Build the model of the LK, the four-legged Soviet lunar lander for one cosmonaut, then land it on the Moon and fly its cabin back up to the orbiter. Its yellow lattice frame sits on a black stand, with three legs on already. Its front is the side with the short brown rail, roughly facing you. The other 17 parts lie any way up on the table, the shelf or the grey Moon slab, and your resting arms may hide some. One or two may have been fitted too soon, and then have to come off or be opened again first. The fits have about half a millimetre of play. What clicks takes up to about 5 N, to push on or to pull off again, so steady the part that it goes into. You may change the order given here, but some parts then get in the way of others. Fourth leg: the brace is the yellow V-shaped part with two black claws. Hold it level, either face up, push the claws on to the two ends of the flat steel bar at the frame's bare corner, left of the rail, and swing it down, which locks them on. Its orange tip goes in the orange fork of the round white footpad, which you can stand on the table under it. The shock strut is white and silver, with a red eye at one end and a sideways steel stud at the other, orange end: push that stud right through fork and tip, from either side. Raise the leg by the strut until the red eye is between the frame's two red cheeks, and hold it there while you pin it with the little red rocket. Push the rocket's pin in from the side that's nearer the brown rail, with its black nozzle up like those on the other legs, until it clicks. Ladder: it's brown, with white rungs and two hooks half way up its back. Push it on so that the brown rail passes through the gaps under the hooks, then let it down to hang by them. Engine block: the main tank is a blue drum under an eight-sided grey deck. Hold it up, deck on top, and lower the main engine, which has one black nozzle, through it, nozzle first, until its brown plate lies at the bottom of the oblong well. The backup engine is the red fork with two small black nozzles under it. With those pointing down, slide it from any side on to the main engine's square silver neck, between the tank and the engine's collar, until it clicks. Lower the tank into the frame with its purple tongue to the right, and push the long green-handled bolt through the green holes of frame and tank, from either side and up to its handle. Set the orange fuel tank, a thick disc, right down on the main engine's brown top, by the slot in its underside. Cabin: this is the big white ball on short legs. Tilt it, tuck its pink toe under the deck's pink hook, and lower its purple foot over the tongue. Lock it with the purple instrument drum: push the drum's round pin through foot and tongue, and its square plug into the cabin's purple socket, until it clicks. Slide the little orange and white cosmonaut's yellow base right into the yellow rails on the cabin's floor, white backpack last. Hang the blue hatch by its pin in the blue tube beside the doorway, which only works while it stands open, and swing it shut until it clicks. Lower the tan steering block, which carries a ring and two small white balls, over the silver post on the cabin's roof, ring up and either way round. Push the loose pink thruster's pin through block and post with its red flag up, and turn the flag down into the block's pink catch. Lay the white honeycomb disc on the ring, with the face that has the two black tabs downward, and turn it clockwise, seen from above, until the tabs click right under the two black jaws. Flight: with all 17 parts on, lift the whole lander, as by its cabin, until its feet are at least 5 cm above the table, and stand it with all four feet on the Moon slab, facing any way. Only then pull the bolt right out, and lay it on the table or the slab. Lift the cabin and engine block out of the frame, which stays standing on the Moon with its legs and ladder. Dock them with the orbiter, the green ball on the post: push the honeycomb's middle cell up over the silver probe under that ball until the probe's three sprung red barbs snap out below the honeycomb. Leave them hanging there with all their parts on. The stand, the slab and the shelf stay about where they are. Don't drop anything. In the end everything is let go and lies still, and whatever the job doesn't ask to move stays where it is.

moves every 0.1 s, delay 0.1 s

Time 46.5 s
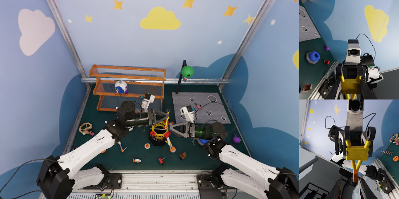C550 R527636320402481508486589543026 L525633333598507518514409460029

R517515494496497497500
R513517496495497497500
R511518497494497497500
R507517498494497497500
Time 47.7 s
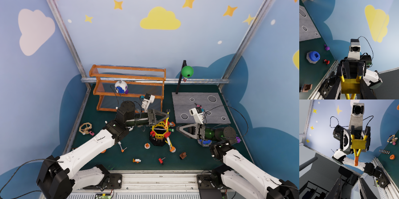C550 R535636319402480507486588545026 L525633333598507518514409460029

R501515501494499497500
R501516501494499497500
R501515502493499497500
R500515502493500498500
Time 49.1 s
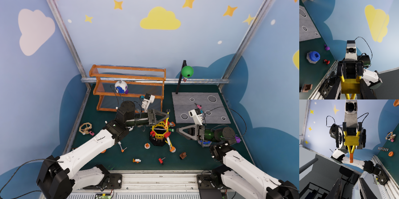C550 R535639319402483508487591540026 L525633333598507518514409460029

R500502501
hold
hold
hold
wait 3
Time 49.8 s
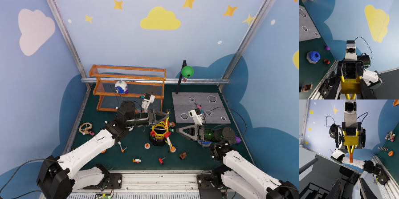C550 R535640319402483508487591540026 L525633333598507518514409460029

hold
hold
R498512506503504496500 L497516496501503507490
R495524512506508492500 L493531492502505515490
R492535515512514487500 L487543490504507522490
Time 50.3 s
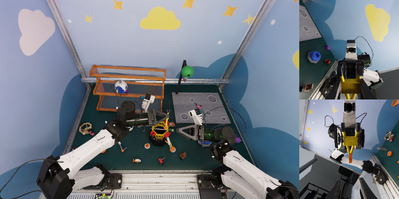C550 R535642320402486510491590542026 L524636332598512516518410459029

R491540517517519484500 L481548489505507526490
R485547511523520480500 L474547489508508529490
R482552509526521477500 L471546489511509531490
R479556507526520476500 L467548490513510534490
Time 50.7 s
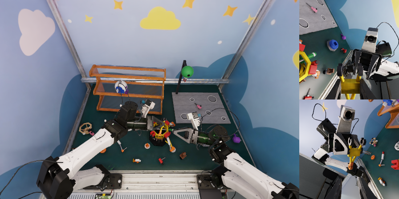C550 R530654321402498521511581558026 L518651330592537512538421453029

R479555508526521476500 L464553493514509537490
R480553509525521478500 L462559495513508541490
R480551509524521479500 L460562497513508543490
R481551506522518480500 L460561497513508544490
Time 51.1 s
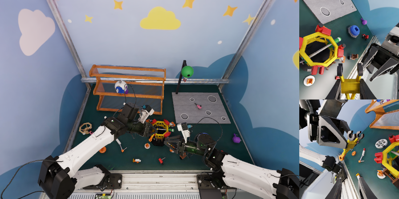C550 R521674317407519532537561570026 L509668330574566513559446441029

R480546503521515482500 L461560497514509543490
R483538501518511485500 L465558495513509541490
R485528500515509489500 L466560495511508540490
R489515501512506495500 L473559492506508536490
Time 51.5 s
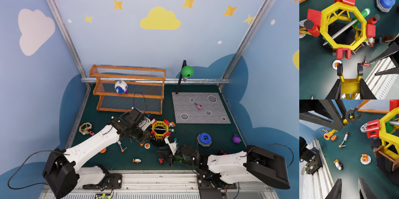C550 R516697314417539540555538575026 L501685328545588517567479429029

R490507501509504498500 L479554491503507531490
R491496503507503502500 L489535498502505521490
R492489503505503505500 L497520505501502513490
R492485503504502506500 L500507508502500507490
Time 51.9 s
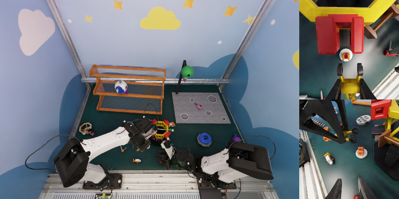C550 R515702313421542544558530575026 L498699325522596514564497423029

R493486502503502506500 L502500507502500503490
R493488501502501505500 L502495505
R493489501502501505500 L501495504
R493489501501500504500 L501495503
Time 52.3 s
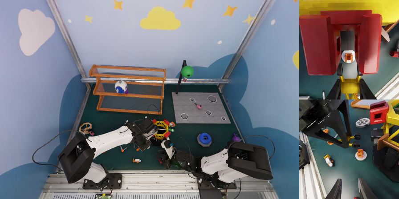C550 R515701314421541546559530575026 L498701326520597515564499423029

R493490501501500504500 L501495503
R493490500501500504500 L501495503
R493490500501500504500 L501495503
R493490500501500504500 L501495503
R493490500501500504500 L500496502
R493490500501500504500
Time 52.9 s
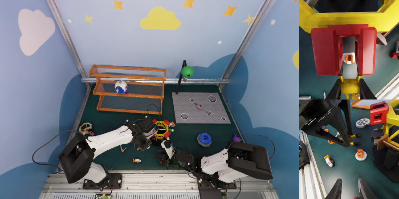C550 R515701314421541546559530575026 L499699327521596517564500423029

R493490500501500504500 L497500499
R494491500501500504500 L497501498
R496492500501501503500 L498501498
R498495501 L498501498
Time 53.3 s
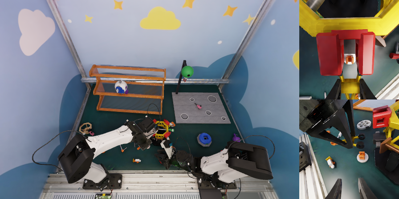C550 R514700314420539546558530576026 L499699327521596517564500423029

R498496501 L498501498
R499496501 L498501498
R499497501 L498501498
R499497501 L498501498
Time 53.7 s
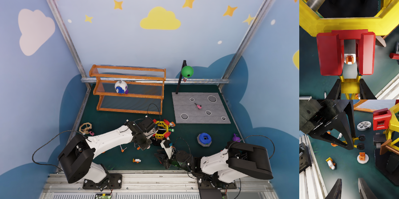C550 R514699314420539546558530576026 L499699327521596517564500423029

R499498501 L498501498
R499497501 L498501498
R499497501 L498500499
R499497501
R499497501
R499497501
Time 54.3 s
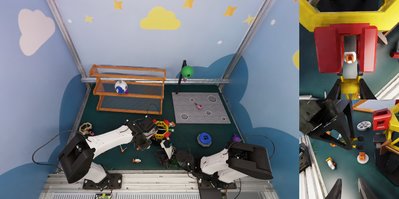C550 R514699314420539546558530576026 L498699327520597516564500423029

R499498500
hold
hold
L503500502
L505499504
